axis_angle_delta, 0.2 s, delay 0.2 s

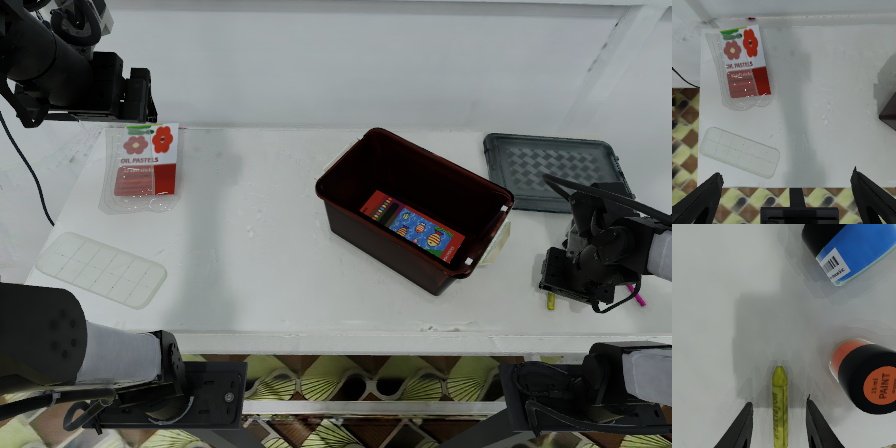R 184 -317 21, 23 -9 -97, -34 -94 0, 35. L 267 350 320, 48 0 -88, -2 -100 -1, 92. Camera -130 75 654, 58 -1 -82, 0 -100 2

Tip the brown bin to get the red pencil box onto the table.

right position: 1.0 0.3 1.9; rotation: 0.10 -0.99 0.03 2.2; gripper: 3.6
left position: 0.0 0.0 0.0
